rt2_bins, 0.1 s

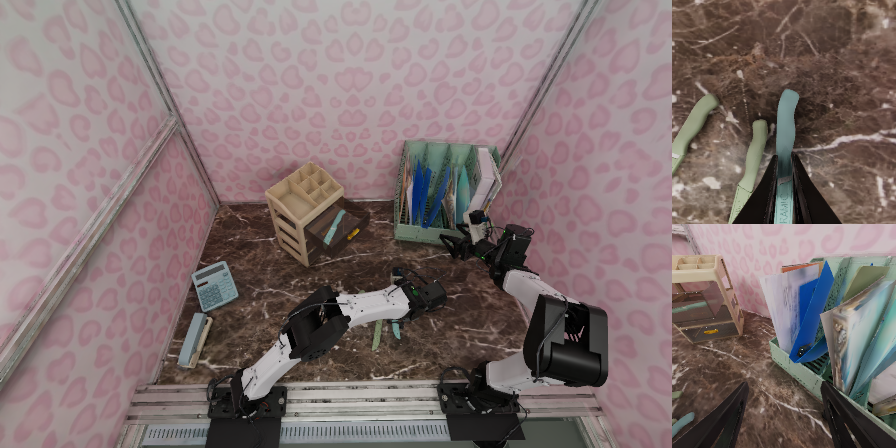R 416 -299 192, 81 53 -27, 54 -84 -2, 75. L 244 -115 37, 43 2 -90, -1 -100 -3, 17. Camera -119 63 884, 64 0 -77, -1 -100 -1

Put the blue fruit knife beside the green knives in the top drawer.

0 128 128 128 128 128 128 54 134 136 145 126 125 127 255
